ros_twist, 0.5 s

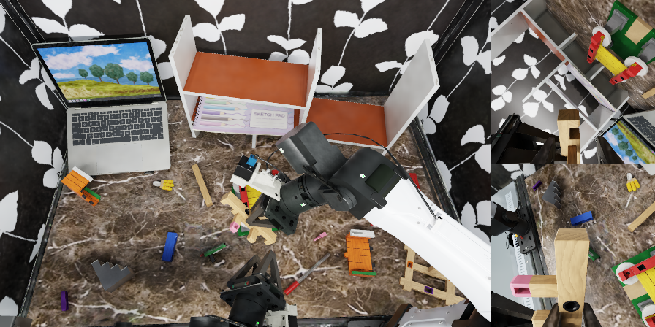R 214 15 266, -5 67 -74, 88 -33 -35, 18. L 141 -2 229, 87 -32 -37, -4 70 -71, 37. Camera 22 40 818, 49 -2 -87, -3 -100 1

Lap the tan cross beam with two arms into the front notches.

right_twist: {linear: {x: -0.001, y: 0.000, z: 0.000}, angular: {x: 0.00, y: 0.00, z: 0.00}}
right_gripper: {position: 0.002}
left_twist: {linear: {x: 0.000, y: 0.000, z: 0.001}, angular: {x: 0.00, y: 0.00, z: 0.00}}
left_gripper: {position: 0.038}
